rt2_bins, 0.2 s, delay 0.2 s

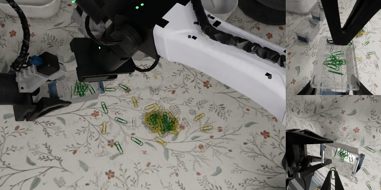R 258 82 131, -2 50 -86, 30 -82 -49, 7. L 251 130 75, 21 -78 -59, -96 -27 1, 56. Camera 3 3 704, 36 -5 -93, -1 -100 5

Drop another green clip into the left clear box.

0 128 128 128 128 129 127 255 128 128 128 128 128 128 216
